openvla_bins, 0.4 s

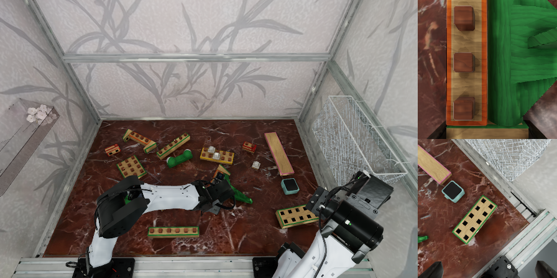R 339 193 586, 38 17 91, 76 50 -41, 82. L 5 250 893, 8 21 98, 89 42 -16, 63. Camera 876, -1 -64 -77

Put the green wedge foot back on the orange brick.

128 128 128 128 128 129 223 145 133 124 130 115 111 58
